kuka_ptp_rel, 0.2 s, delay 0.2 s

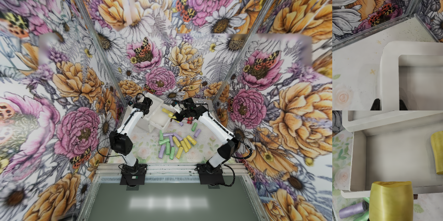R joints 33 95 98 -52 -26 -10, 322 -9 293, 26 68 -69, 82 -53 -22, 26. L joints -17 98 97 -69 -44 -71, 388 309 263, 44 59 -68, 86 -50 12, 17. Camera -128 55 901, 65 -1 -76, -1 -100 1

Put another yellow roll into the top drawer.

R: PTP_REL {A1 1.87, A2 4.71, A3 2.09, A4 4.40, A5 -0.50, A6 1.48}
R: GRIP(10.5)
L: GRIP(3.1)
